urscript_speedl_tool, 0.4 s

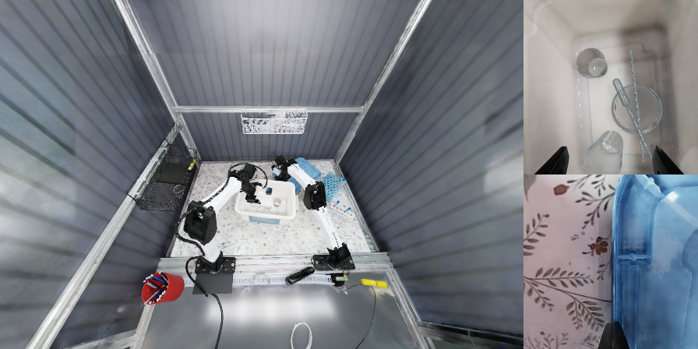R 131 872 635, -11 98 17, 83 0 56, 1. L -11 734 431, 50 87 5, -20 17 -97, 64. Camera 902, 0 77 63, 100 0 0

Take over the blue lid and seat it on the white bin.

speedl(in_tool([0.022, 0.013, -0.059, -0.09, 0.10, 0.01]), a=5) # right
rq_move(255) # right
speedl(in_tool([0.103, 0.025, -0.037, 0.18, 0.52, 0.06]), a=5) # left
rq_move(106) # left
